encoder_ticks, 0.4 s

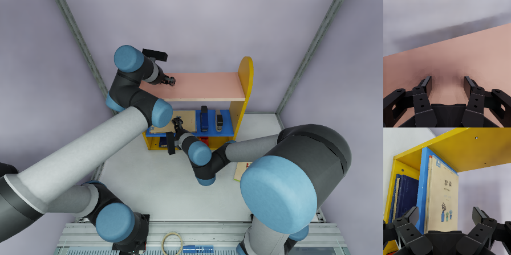R joints -143 -77 133 -207 -98 -74, 400 122 243, 78 41 -48, 51 4 86, 84. L joints -216 -106 112 -138 -79 -12, 519 153 438, 64 -23 -73, -34 -94 0, 50. Camera -133 32 898, 64 1 -77, 0 -100 -1
420,1173,3564,-313,934,1209,84,-410,847,3320,481,1147,1912,50

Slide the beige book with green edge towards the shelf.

215,977,3690,-110,931,1037,84,-409,852,3322,485,1145,1911,50
